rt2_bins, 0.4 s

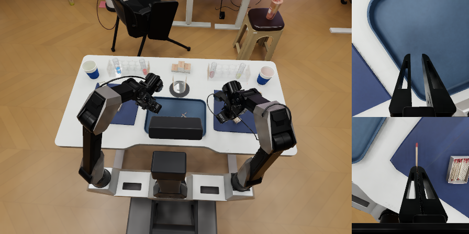R 266 -239 70, 18 13 -97, 58 -82 0, 1. L 319 96 64, 30 -19 -94, -53 -85 0, 14. Camera -177 -21 909, 47 1 -88, 2 -100 1

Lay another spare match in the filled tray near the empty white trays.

0 128 92 128 128 128 135 255 124 82 127 129 131 111 216
